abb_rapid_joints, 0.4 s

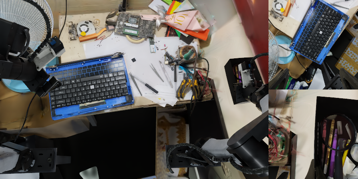R joints -49 87 46 -27 -26 -53, 264 -497 69, 55 4 -83, 14 -99 5, 2. L joints -19 75 79 -74 12 28, 247 189 241, 26 -30 -92, -76 -65 0, 92. Camera -5 -8 875, 30 -9 -95, -3 -100 9
T_ROB_R: MoveAbsJ [-48.6,87.1,45.9,-26.9,-26.1,-52.6], vmax, fine, tool0;
T_ROB_R: g_MoveTo 2.0;
T_ROB_L: MoveAbsJ [-19.1,74.8,79.3,-74.2,11.5,28.2], vmax, fine, tool0;
T_ROB_L: g_MoveTo 92.0;

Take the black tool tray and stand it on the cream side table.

T_ROB_R: MoveAbsJ [-49.0,88.9,42.5,-21.2,-24.8,-53.6], vmax, fine, tool0;
T_ROB_R: g_MoveTo 0.0;
T_ROB_L: g_MoveTo 93.2;
